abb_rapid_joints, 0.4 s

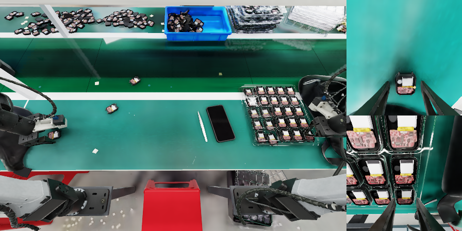R joints -46 104 68 -53 1 -46, 220 -542 47, 0 -1 -100, -1 -100 1, 40. L joints 40 104 59 -48 7 114, 229 479 14, 3 -13 -99, -96 -30 1, 62. Camera 57 -2 562, 42 -1 -91, 0 -100 1
T_ROB_R: MoveAbsJ [-46.3,104.3,67.9,-53.0,0.6,-45.5], vmax, fine, tool0;
T_ROB_R: g_MoveTo 39.8;
T_ROB_L: MoveAbsJ [40.5,104.1,58.5,-47.9,7.1,113.6], vmax, fine, tool0;
T_ROB_L: g_MoveTo 61.5;

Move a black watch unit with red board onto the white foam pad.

T_ROB_R: MoveAbsJ [-46.3,104.3,67.9,-52.9,0.7,-45.5], vmax, fine, tool0;
T_ROB_R: g_MoveTo 40.6;
T_ROB_L: MoveAbsJ [40.5,104.3,58.6,-47.9,6.9,113.8], vmax, fine, tool0;
T_ROB_L: g_MoveTo 28.0;
